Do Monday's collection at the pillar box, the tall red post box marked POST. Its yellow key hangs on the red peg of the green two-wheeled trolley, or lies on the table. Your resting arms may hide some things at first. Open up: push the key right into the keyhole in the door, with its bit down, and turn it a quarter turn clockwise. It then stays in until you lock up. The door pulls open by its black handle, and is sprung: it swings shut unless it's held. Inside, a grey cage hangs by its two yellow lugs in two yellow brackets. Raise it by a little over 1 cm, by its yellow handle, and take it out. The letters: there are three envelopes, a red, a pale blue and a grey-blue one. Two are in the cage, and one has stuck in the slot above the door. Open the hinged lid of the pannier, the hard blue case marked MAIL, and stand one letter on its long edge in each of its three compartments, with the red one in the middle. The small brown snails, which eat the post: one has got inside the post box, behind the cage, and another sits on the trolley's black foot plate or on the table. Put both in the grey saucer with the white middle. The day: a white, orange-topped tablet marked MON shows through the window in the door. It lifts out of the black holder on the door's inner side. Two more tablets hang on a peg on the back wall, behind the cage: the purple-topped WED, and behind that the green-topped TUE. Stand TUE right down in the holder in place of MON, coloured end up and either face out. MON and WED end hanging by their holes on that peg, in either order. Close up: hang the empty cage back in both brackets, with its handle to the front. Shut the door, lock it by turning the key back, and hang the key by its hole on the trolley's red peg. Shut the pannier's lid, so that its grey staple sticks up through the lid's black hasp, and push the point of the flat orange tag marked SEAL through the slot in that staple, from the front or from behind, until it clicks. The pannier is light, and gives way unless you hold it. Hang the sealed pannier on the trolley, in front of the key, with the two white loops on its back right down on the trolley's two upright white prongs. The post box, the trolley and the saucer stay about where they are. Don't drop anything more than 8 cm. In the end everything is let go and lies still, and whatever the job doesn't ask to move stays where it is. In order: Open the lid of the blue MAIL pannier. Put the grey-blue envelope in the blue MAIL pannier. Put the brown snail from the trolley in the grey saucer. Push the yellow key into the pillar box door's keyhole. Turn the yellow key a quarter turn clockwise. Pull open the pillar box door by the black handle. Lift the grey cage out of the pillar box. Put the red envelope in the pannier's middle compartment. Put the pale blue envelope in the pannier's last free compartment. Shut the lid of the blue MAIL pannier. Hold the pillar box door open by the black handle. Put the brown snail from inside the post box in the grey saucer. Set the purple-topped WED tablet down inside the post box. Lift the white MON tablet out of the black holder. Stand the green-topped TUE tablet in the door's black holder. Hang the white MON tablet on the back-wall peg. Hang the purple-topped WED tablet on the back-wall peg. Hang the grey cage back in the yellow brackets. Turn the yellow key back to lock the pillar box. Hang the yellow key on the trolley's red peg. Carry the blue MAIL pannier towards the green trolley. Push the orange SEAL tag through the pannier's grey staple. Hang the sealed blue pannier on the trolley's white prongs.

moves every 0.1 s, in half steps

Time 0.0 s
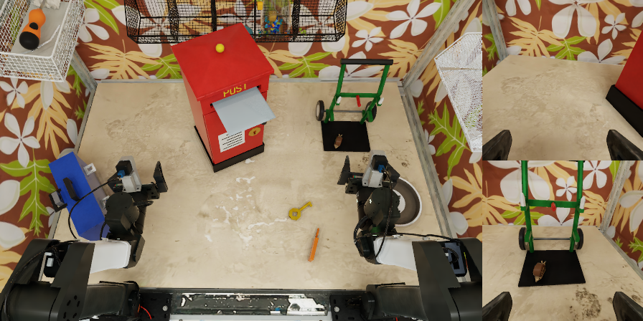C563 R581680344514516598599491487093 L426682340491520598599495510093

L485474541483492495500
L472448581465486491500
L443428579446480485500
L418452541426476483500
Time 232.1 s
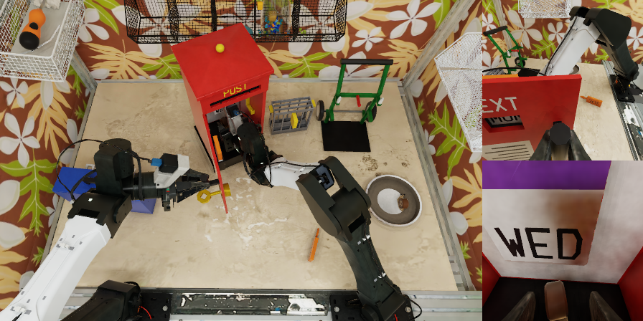C563 R483693384451528583586500551050 L480646313596522518519500402016

R495506496501494498500
R495506496501494498500
R495504496501494498500
R495504496501494498500
R495504496501494498500
R495504496501494498500
R495504496501494498500
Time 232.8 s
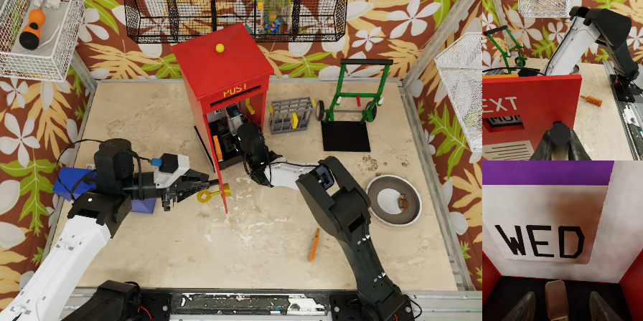C563 R482693383451528582586500551050 L480646313596522519519500402016

R495504496
R497504497
hold
hold
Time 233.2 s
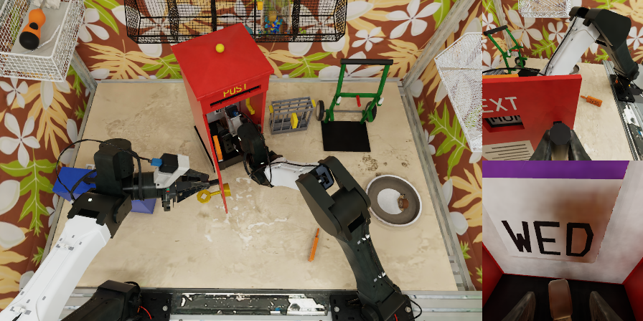C563 R482694383449528581585499553050 L480646313596522519519500402016

hold
hold
R500500500500500500495
R502500501500500500495
R500500500500500500494
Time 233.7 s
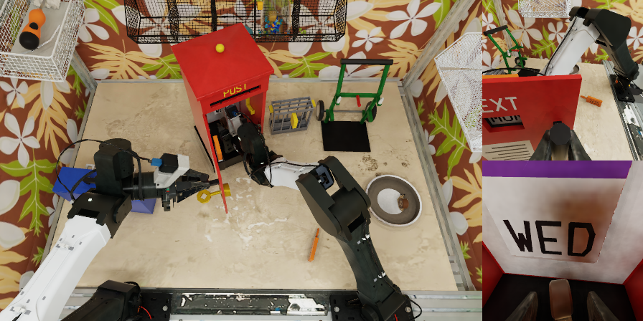C563 R482694383449528581585499553045 L480646313596522519519500402016

R500500500500500500494
R502500501500500500494
R500500500500500500494
R502500501500500500494
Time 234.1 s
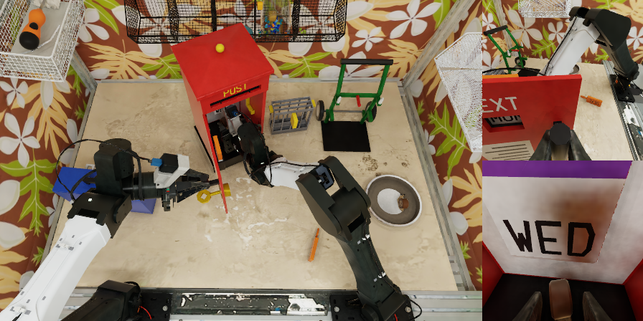C563 R482694383449528581585499553037 L480646313596522519519500402016

R500500500500502500494
R500500500500502500494
R502500501500502500494
R500500500500500500494
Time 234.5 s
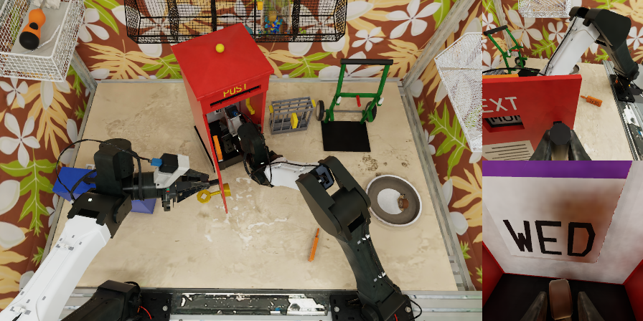C563 R482694383449528581584499553028 L480646313596522519519500402016

R500500500500500500494
R500500500500500500494
R500500500500502500494
R500500500500502500494
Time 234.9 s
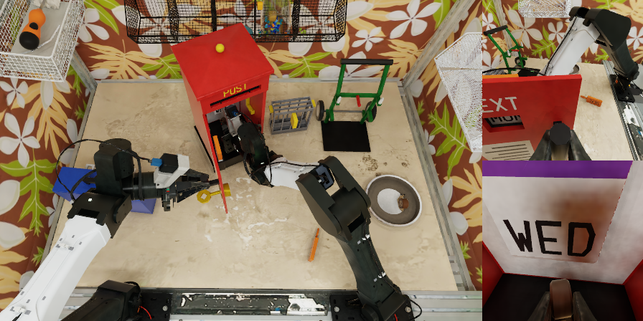C563 R482694383449528581584499553020 L480646313596522519519500402016

R502500501500502500494
R500500500500500500494
R500500500500500500494
R500500500500500500495
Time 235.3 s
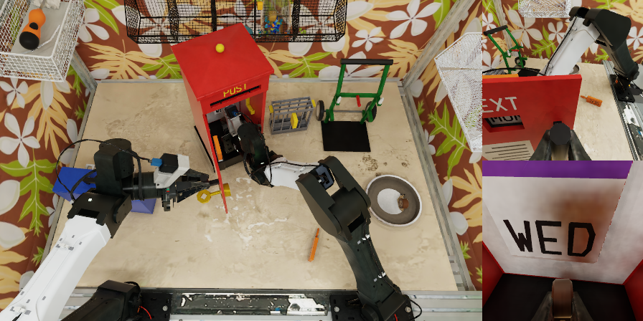C563 R482694383449528581584499554017 L480646313596522519519500402016

R502500501500502500495
R500500500500502500507
hold
hold
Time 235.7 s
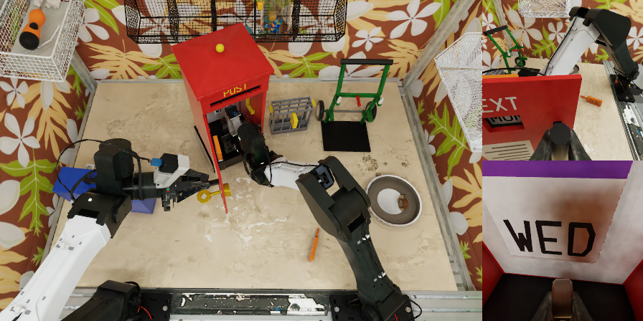C563 R482694383449528581584499554017 L480646313596522519519500402016

hold
R509488486
R516474469
R527466448
R534458433498504499500
R537452424498508499500
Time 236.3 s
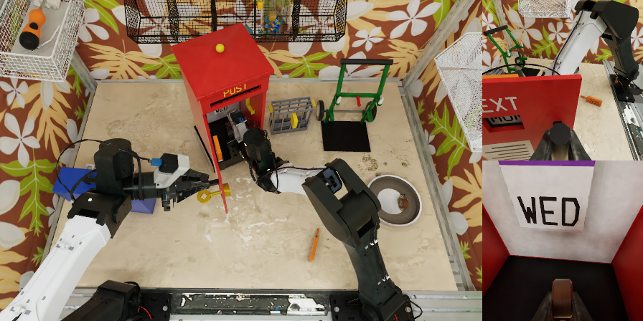C563 R487694376450531581585498553017 L480646313596522519519500402016

R534448419501510503500
R525446435503510505500
R526442439504512508500
R528440444505512510500
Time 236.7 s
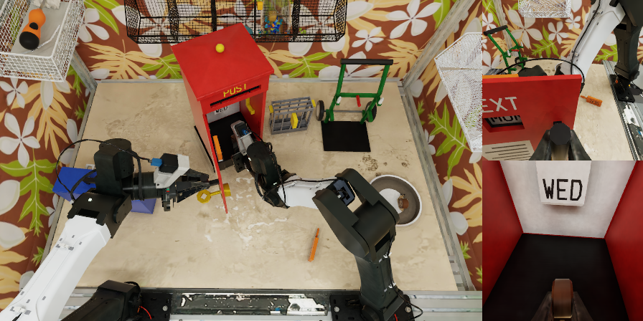C563 R492693365453535581586497551017 L480646313596522519519500402016

R531442443505512510500
R518442462507510511500
R514442471507510511500
R515450473507510511500
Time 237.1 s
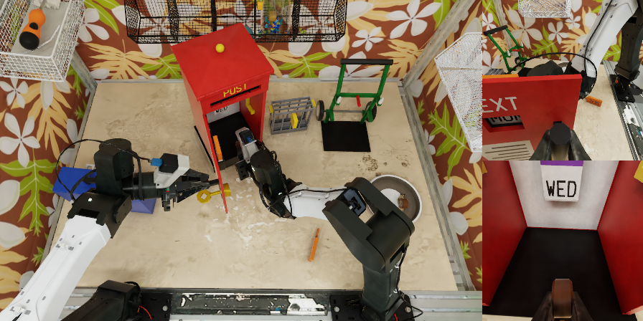C563 R495690358456535583588497548017 L480646313596522519519500402016

R517454468505508510500
R515454471505508510500
R512452476507508511500
R509454478507506511500
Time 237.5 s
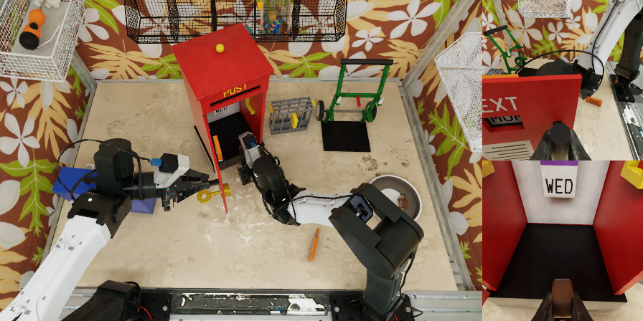C563 R497689354457535583588497547017 L480646313596522519519500402016

R509458478506506508500
R509456478506506508500
R509456480505506510500
R507460485505506510500
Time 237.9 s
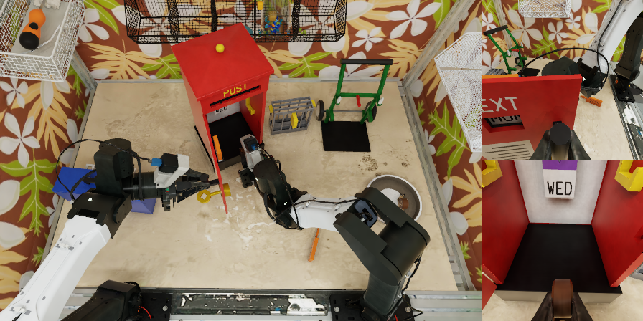C563 R498687352458535584589497546017 L480646313596522519519500402016

R507466490504506508500
R504468493504504508500
R502468492504504508500
R502468492504504508500
R502470492504504508500
R502468492504502508500
R503468490504502508500
R503468490504502508500
R502468492504502508500
R502468492504502508500
R502468492504502508500
R502468492504502508500
R502468492504502508500
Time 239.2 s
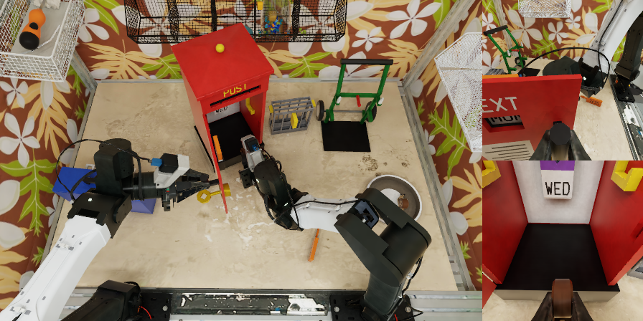C563 R498687352459534584589497545017 L480646313596522519519500402016

R502468492504502508500
R500470494504502508500
R499482496503502505500
R501496498
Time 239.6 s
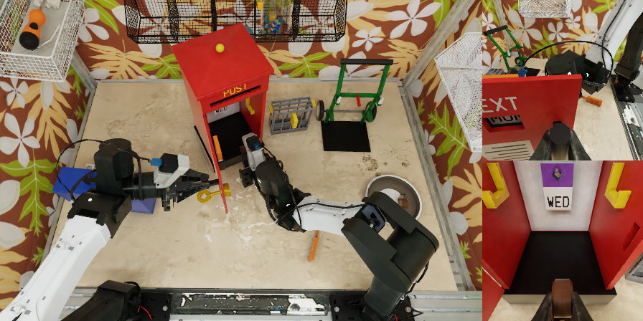C563 R498683351458531585589499545017 L480646313596522519519500402016

hold
hold
R558508497494524500500
R615512495487546500500
R658516492485562500500
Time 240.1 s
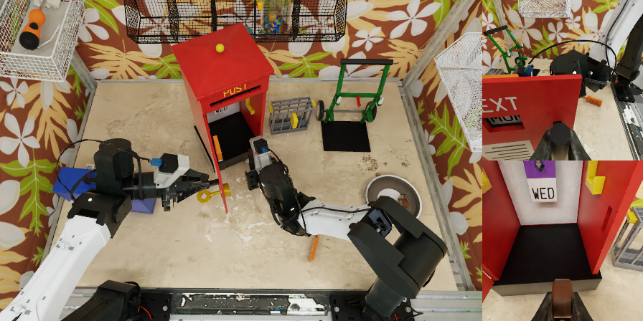C563 R506684349467534588594500535017 L480646313596522519519500402016

R676516493485568500500
R685524494484570499500
R685534486482568496500
R683534481485568495500
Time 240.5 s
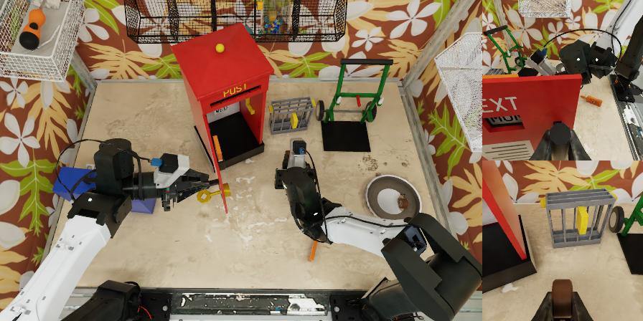C563 R533685348496539592600503503017 L480646313596522519519500402016

R682532474485566495500
R680530467487568496500
R680528463489568496500
R676528453492570498500
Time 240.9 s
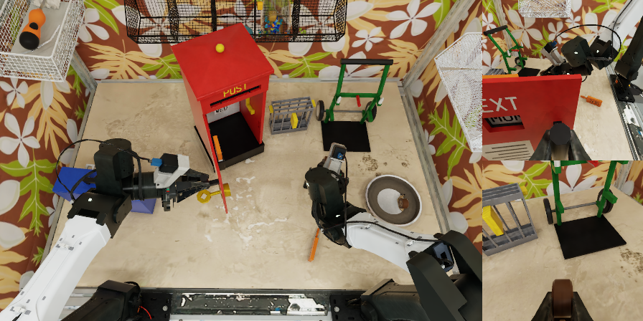C563 R560687344526542587595503470017 L480646313596522519519500402016

R676528447492570498500
R673532438492572498500
R669530432492572498500
R661548423487572500500
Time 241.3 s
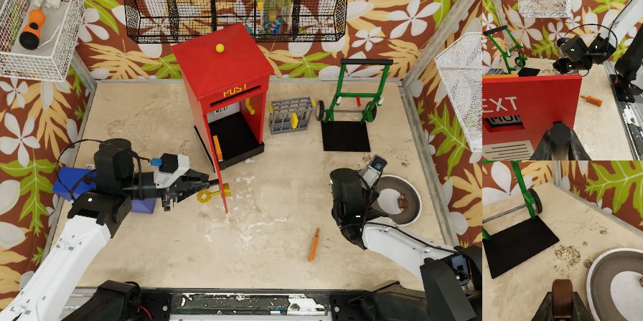C563 R586690336554544571578504438017 L480646313596522519519500402016

R653562415482572503500
R603566434485552501500
R556566455485530500500
R521566473489512496500
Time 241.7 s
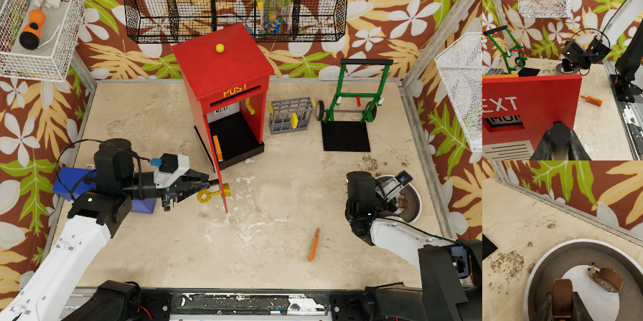C563 R601698328569549554561502420017 L480646313596522519519500402016

R513558485493508496500
R509536492497506497500
R509516497499506497500
R509504497501506496500
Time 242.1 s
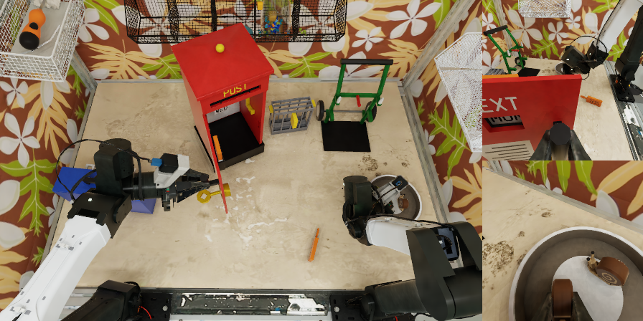C563 R601703327569550553560502420017 L480646313596522519519500402016

R510504495499504496500
R509506492497504495500
R510508488493504496500
R510510488493504496500
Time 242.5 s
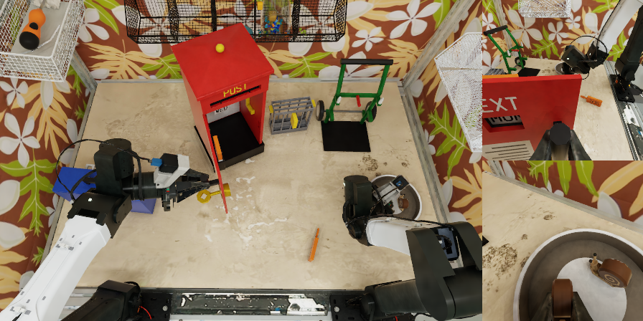C563 R601703328569549554560504420017 L480646313596522519519500402016

R510510488491504495500
R510510488491504495500
R510510488491504495500
R510510488491504495500
R510510488491504495500
R510510488491504495500
R507510490493504496500
R507508492493504496500
R506504494
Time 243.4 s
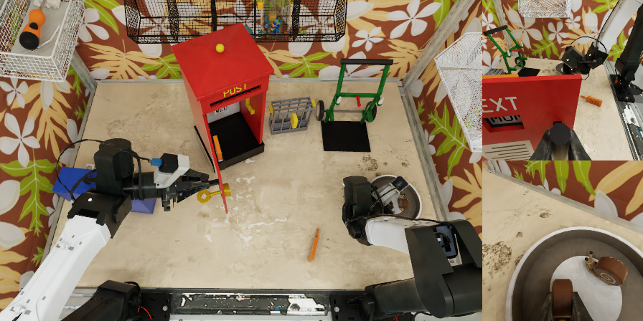C563 R602704327570549552559501419017 L480646313596522519519500402016

R505502497
hold
hold
hold
R503500499501500498522
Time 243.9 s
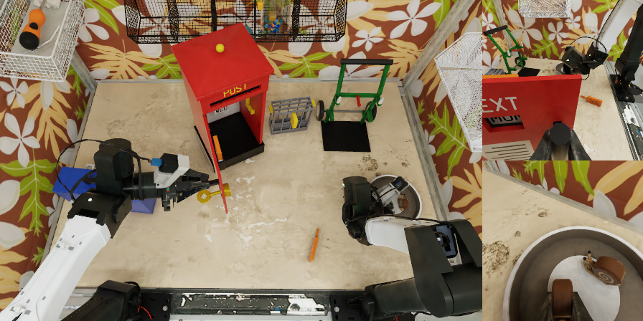C563 R602704326571549551559500419021 L480646313596522519519500402016

R502500501500500500522
R502500501500500500513
hold
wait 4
R480462490
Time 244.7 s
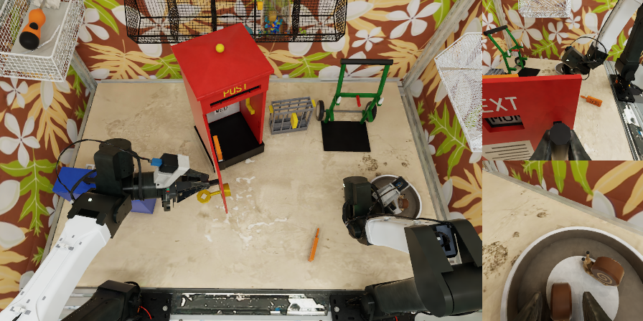C563 R602704326571549550558499419038 L480646313596522519519500402016

R461424479
R415410509509476499500
R380422535513456498500
R362460544508444494500
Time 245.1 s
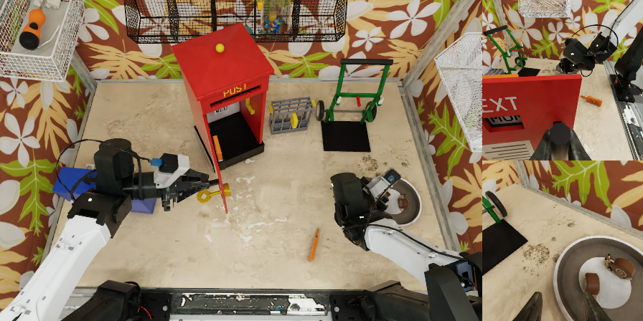C563 R588691329562545564570506429038 L480646313596522519519500402016

R355468554509440492500
R347456565516436495515
R336444572521434498515
R326438571525430500516
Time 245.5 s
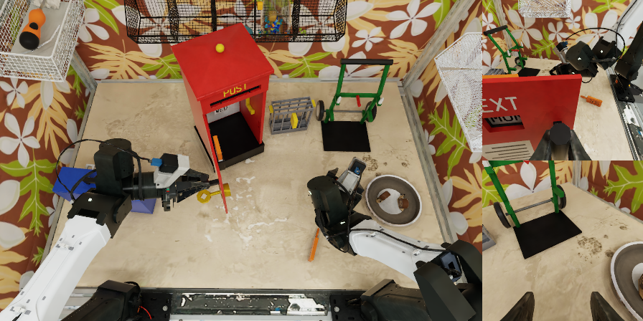C563 R566688337541540582588505453054 L480646313596522519519500402016

R318434570527428502508
R314432563529426501505
R311426559531424501500
R305424551535422501500
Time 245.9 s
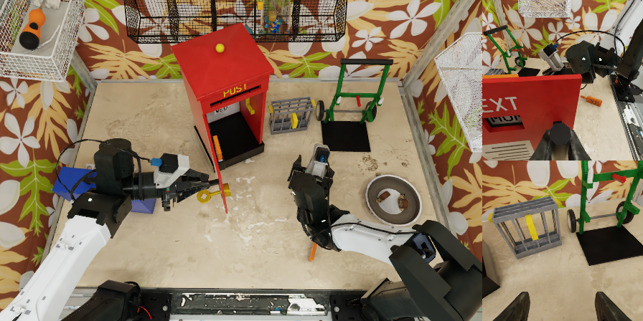C563 R542682346512531594599506485060 L480646313596522519519500402016

R303420544538420500500
R298420534542420499500
R297416525547420498500
R307420527548428501500
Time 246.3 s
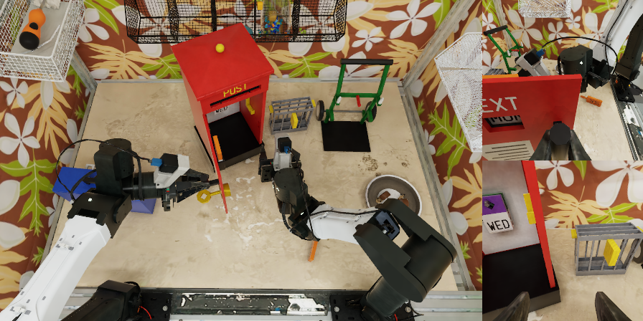C563 R515677353479517596598503520060 L480646313596522519519500402016

R321424527546434502500
R356434549535452503500
R384442566524468503500
R409454582516480503500
